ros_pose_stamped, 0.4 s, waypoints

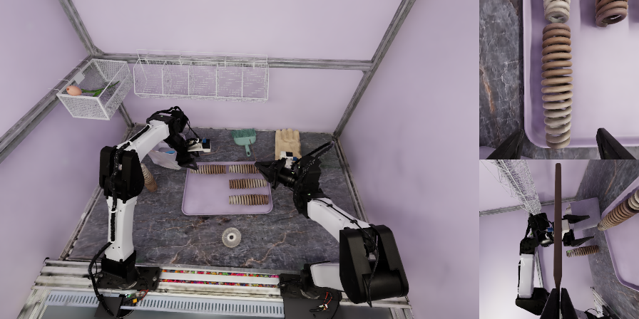R 342 -119 224, 51 85 -12, -18 -3 -98, 5. L 445 142 96, 1 -41 -91, -100 -7 2, 68. Camera -107 -62 824, 62 1 -79, 4 -100 1
right_pose: {position: {x: 0.3418, y: -0.1190, z: 0.2243}, orientation: {x: -0.706, y: 0.248, z: -0.131, w: 0.651}}
right_gripper: {position: 0.0054}
left_pose: {position: {x: 0.4447, y: 0.1425, z: 0.0960}, orientation: {x: 0.715, y: -0.666, z: 0.149, w: 0.151}}
left_gripper: {position: 0.0684}

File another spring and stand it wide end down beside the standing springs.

right_gripper: {position: 0.0000}
left_pose: {position: {x: 0.4459, y: 0.1398, z: 0.0915}, orientation: {x: 0.710, y: -0.667, z: 0.177, w: 0.141}}
left_gripper: {position: 0.0691}
